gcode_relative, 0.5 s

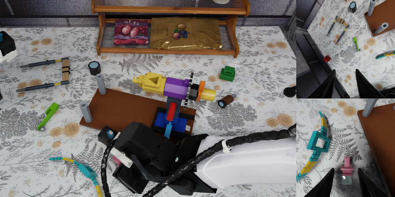R 182 50 25, 32 50 -80, 85 -53 1, 57. L 279 326 201, 47 3 -88, -58 -74 -33, 49. Camera -30 4 590, 59 -2 -81, -2 -100 1

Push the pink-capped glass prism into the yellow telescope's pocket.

T1 G91 G1 X1.4 Y1.8 Z-6.6 A-0.4 B0.4 C-0.4 S56.5
T2 G91 G1 X0.0 Y0.0 Z0.0 A0.0 B0.0 C0.0 S48.9
